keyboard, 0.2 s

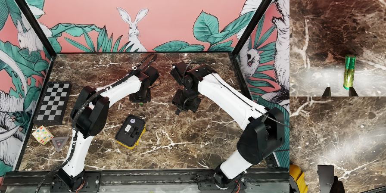R 166 693 355, -3 100 2, 87 3 -48, 1. L -25 796 458, -6 98 19, 100 6 4, 23. Camera 836, 0 85 52, 100 0 0

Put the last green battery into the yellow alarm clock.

R> x1
